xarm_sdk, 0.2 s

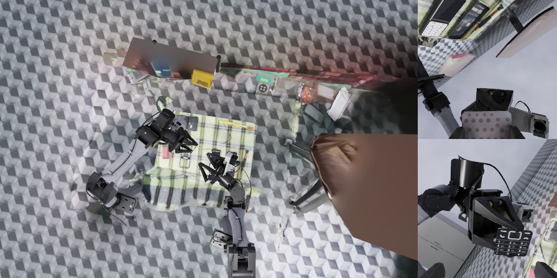R 349 -43 240, 40 92 6, 56 -19 -80, 80. L 381 32 204, -5 -89 -45, 80 -31 51, 39. Camera 380 -46 1331, 5 2 -100, 35 -94 0
right.set_servo_cartesian([349.2, -42.6, 239.9, -85.7, -36.2, -25.9])
right.set_gripper_position(736)
left.set_servo_cartesian([381.0, 31.5, 204.1, 131.4, 46.9, 29.5])
left.set_gripper_position(358)

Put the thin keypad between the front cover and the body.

right.set_gripper_position(743)
left.set_servo_cartesian([378.6, 29.9, 240.1, 125.0, 44.7, 24.6])
left.set_gripper_position(339)
